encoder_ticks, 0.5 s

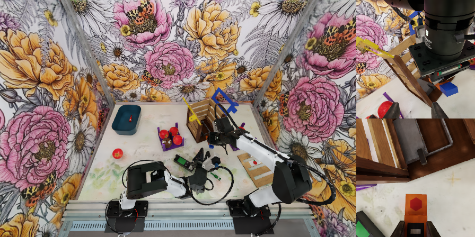R joints 24 86 60 -32 -5 27, 334 -136 119, 44 29 -85, 5 -95 -29, 24. L joints -79 111 47 69 -64 35, 227 -82 179, 96 -26 4, -21 -84 -50, 36. Camera -138 63 879, 64 -1 -77, 0 -100 1
2325,3022,2731,1678,1996,2360,24,1145,3316,2584,2833,1320,2444,36

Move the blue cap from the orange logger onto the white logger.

2358,2976,2793,1601,1956,2528,17,1153,3340,2602,2870,1330,2482,36
